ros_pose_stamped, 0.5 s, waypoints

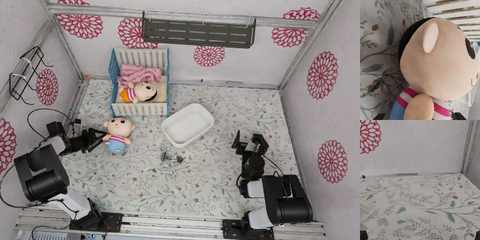R 361 -315 136, 99 -15 -5, -15 -99 2, 92. L 342 343 74, 56 -64 -53, 21 -50 84, 56. Camera -95 -17 975, 52 1 -85, 5 -100 2
right_pose: {position: {x: 0.3608, y: -0.3150, z: 0.1361}, orientation: {x: 0.722, y: -0.047, z: 0.688, w: 0.060}}
right_gripper: {position: 0.0918}
left_pose: {position: {x: 0.3421, y: 0.3430, z: 0.0742}, orientation: {x: 0.842, y: 0.233, z: 0.209, w: 0.440}}
left_gripper: {position: 0.0563}

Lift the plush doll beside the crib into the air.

left_pose: {position: {x: 0.3503, y: 0.3307, z: 0.0617}, orientation: {x: 0.841, y: 0.237, z: 0.208, w: 0.439}}
left_gripper: {position: 0.0550}
